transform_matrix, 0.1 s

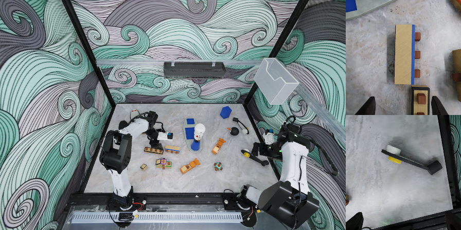R 191 -415 168, 24 -6 -97, -27 -96 0, 95. L 313 130 68, -4 -45 -89, -99 13 -3, 67. Camera -138 68 869, 66 -1 -75, 0 -100 0
right matrix: 0.935 -0.266 0.236 0.191 -0.259 -0.964 -0.061 -0.415 0.244 -0.004 -0.970 0.168; gripper: 0.095
left matrix: -0.130 -0.991 -0.038 0.313 -0.882 0.133 -0.453 0.130 0.454 -0.025 -0.891 0.068; gripper: 0.067

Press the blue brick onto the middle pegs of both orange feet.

left matrix: -0.146 -0.986 -0.077 0.307 -0.857 0.165 -0.489 0.126 0.495 -0.005 -0.869 0.062
